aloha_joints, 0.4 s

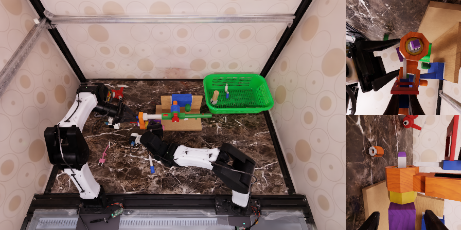R joints 69 108 66 9 41 -58, 323 84 137, 87 26 -42, 44 -3 90, 55. L joints -1 109 93 -81 59 -91, 342 162 198, -5 -86 -52, 99 1 -12, 11. Camera -89 -15 912, 53 0 -85, 0 -100 0
[-0.010, 1.903, 1.626, -1.415, 1.026, -1.580, 0.12, 1.203, 1.882, 1.149, 0.159, 0.717, -1.017, 0.61]

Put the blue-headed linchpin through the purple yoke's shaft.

[-0.010, 1.903, 1.627, -1.415, 1.026, -1.580, 0.00, 1.204, 1.882, 1.153, 0.143, 0.723, -1.012, 0.45]
